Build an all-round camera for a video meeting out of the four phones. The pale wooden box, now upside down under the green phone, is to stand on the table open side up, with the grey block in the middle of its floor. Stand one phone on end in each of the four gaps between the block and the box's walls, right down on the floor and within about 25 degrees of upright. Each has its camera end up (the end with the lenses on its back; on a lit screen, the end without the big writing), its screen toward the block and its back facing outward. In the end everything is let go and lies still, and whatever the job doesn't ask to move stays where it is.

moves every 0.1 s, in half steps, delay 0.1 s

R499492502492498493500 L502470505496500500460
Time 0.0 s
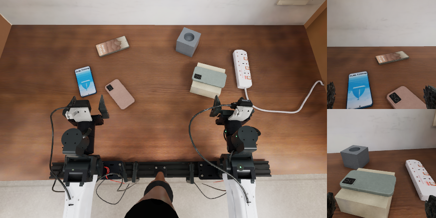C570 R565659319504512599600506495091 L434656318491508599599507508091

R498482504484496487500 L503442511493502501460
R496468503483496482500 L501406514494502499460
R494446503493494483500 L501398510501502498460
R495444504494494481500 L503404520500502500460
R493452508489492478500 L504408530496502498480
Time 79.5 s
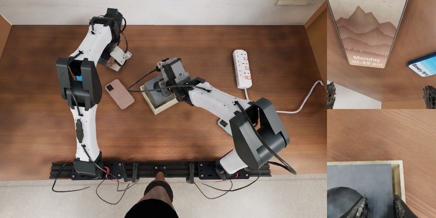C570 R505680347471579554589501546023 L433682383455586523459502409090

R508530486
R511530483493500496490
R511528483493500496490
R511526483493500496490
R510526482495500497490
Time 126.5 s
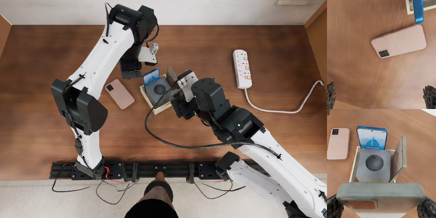C570 R515643318459562567584496555074 L467653347472595511525518405090

R450456537523510529490 L494514503498454478500
R457482533518508521490 L490520506496448478500
R473516524508508511490 L490526506494444478500
R489522512503506504490 L490528506494442478500
R493504505 L492524507495442479500
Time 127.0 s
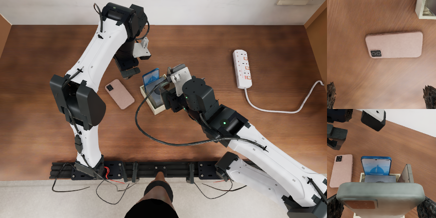C570 R508643324457551574586500550074 L463657348475597503550515415090

R493482501504500505490 L492522507495442479500
R491476500505500507490 L493524508495442479500
R491476500505498507490 L493532501492442482500
R491476500506498506490 L489538494488442484500
R491478500504498505490 L491538495488440484500
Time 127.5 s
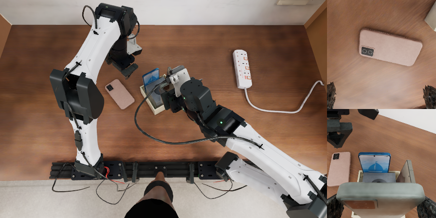C570 R508644325458552574587500550074 L458663349482598493577510437090

R494480499504500505490 L491540495488440484500
R496480503 L491540495488440484500
R498482504 L491538495487440486500
R499484502 L490538497487440486500
R499484502 L492538498489440487500
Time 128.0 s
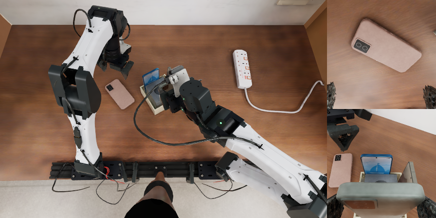C570 R508644324457551575587500550074 L453670349490598481595504470090

R499486502 L492536498489440487500
R499486502 L494536499489440487500
R500490500 L494538499489440487500
R500494500 L494538499488440489500
L492534498486440488500
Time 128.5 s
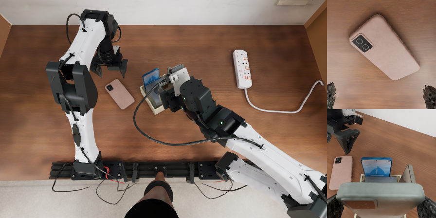C570 R507642325457549575587500550074 L448677349500597475600502505090

L494534499486440488500
L493532501486440488500
L494530499488440489500
L501522498490456490500
L501518498490458490500
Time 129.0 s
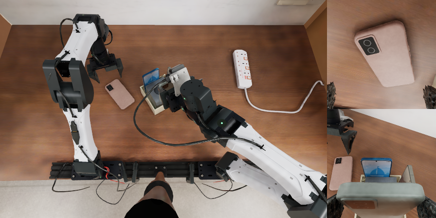C570 R507642325457549575587500550074 L444682349509595471594502535090

L502518501491460488500
L501518503492460489500
L504520502493466487500
L511520501495472488500
L513522500495474488500
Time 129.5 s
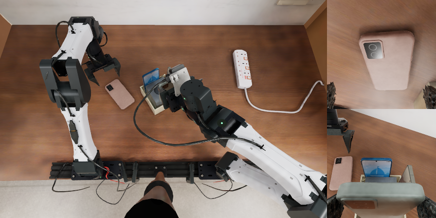C570 R507642325457549575587500550074 L443685350516594471584502554090

L513522500495476488500
L512516499495482488500
L510510499495488488500
L510506499497492489500
L508506498497492489500
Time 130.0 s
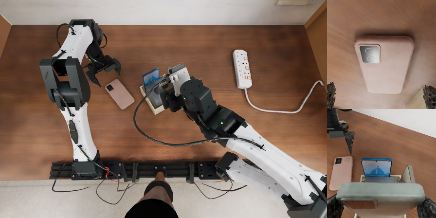C570 R507642325457549575587500550074 L444687350519594471580502560090

L508506498497492489500
L508504498497494489500
L507504499498494492500
L504504500498496495500
L504502500
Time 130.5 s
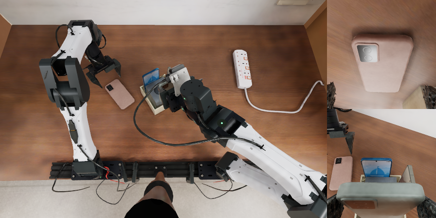C570 R507642325457549575587500550074 L444687350524592470578500562090

hold
hold
hold
hold
R500526500497500496490 L497514501
R501548498496500495490 L497526501
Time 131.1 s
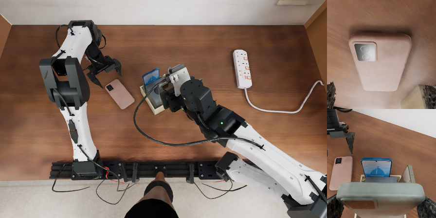C570 R507641325456549576587501550074 L445688350525592471578499563090

R502568496493500492490 L496530498
R505574496491500491490 L497532496
R504562497493500492490 L498530499
R501546498496500495490 L498528499
R504544497494500494490 L498518499
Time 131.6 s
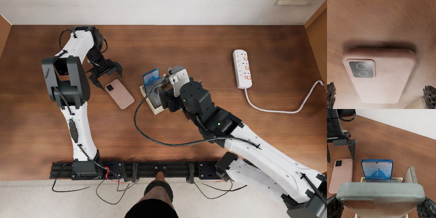C570 R506643326455546577587502550074 L445694350525592471578499563090

R505550496491500491490 L498514499
R506550494491500491490 L498512499
R506548494491498491490 L498516499
R506548494491500491490 L498518499
R505538496492500493490 L498518499
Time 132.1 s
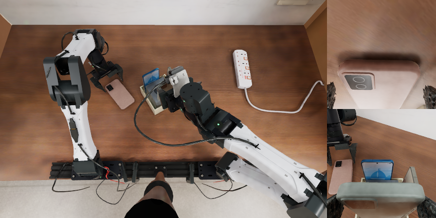C570 R507646325456547576587501550074 L445698350525592471578499563090

R504522497496500495490 L498514499
R501510498 L498506499
R500504500
R500504500
hold
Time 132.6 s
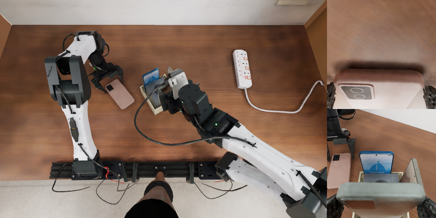C570 R507649325457549575587501550074 L445700350525592470578499563090

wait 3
R500506500
R500512500
R499518502
R499520502
R496520507
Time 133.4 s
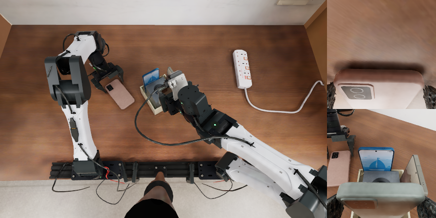C570 R507652325457550575587500550074 L445700350525592470578499563090

R494520511
R495518509
R498518504
R500520500
R500524500
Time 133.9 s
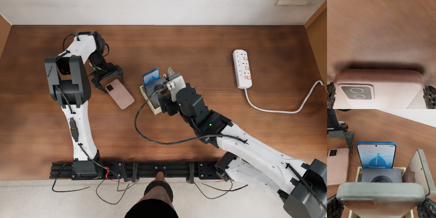C570 R506656326457550575587501550074 L445700350525592470578499563090

R500534500
R500542500
R500530500
R500528500
R499522502
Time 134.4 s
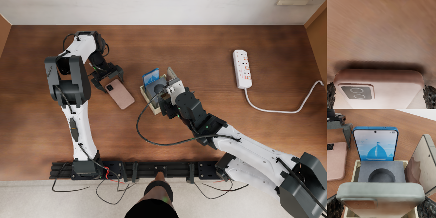C570 R506663326457549575587501550074 L445700350525592470578499563090

R500528500
R500524500
R500516500
R499514502
R497516501
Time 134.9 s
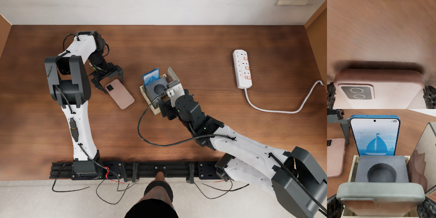C570 R506668326457550575587501550074 L445700350525592470578499563090

R497516501
R498512499
R500504500
hold
hold
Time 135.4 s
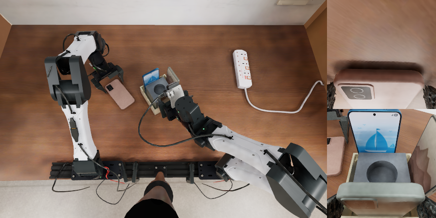C570 R506670326457549575587501550074 L445700350525592470578499563090

hold
hold
hold
hold
hold
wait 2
